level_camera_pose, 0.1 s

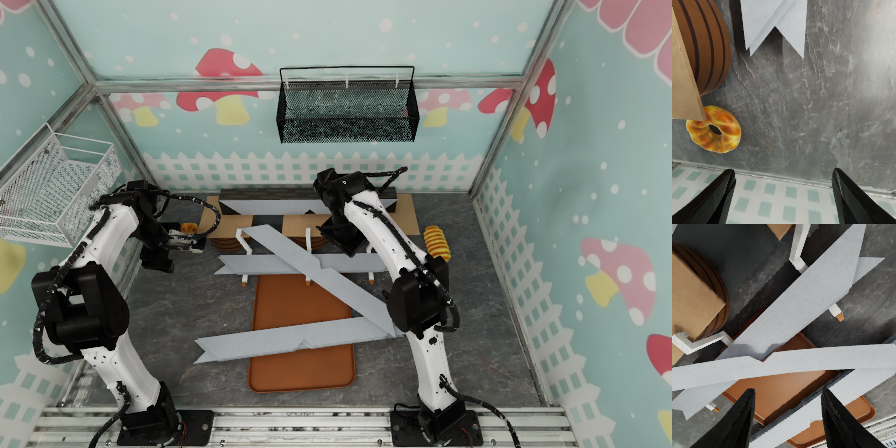R 24 720 503, 1 99 13, 75 8 -65, 51. L -441 765 508, 0 99 16, 1 16 -99, 78. Camera 894, 0 78 63, 100 0 0
R506680376501599513575508435051 L390691377500599516501516401078

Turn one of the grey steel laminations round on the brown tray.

R506680376501599513580507440047 L390691377500599515501515401078
